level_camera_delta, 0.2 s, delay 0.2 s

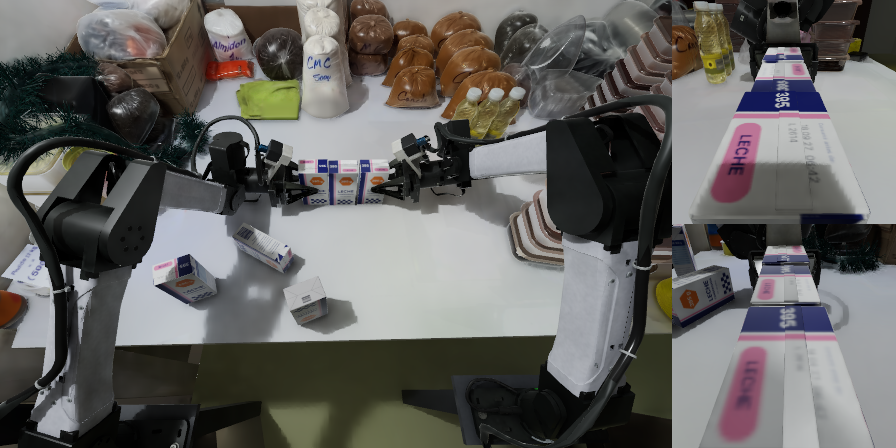R 93 500 403, -98 21 -1, -1 0 100, 33. L -52 501 401, 100 8 0, 0 1 -100, 35. Camera 563, 0 86 51, 100 0 0

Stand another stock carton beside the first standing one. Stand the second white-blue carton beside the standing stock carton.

R500501500500500500539 L499501499500500500537
